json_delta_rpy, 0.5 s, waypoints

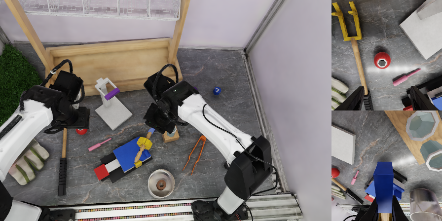R 282 -62 135, -2 26 -96, -46 -86 -22, 18. L 312 203 115, 15 -3 -99, -2 -100 3, 64. Camera 5 -6 865, 42 -13 -90, -6 -99 11

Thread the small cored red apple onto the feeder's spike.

{"right": {"position": {"x": -0.3, "y": 0.4, "z": 0.4}, "rotation": {"roll": -0.3, "pitch": -0.5, "yaw": -0.3}, "grip": 0.00}, "left": {"position": {"x": 11.4, "y": 6.4, "z": -27.7}, "rotation": {"roll": 1.5, "pitch": 7.9, "yaw": 0.9}, "grip": 0.71}}
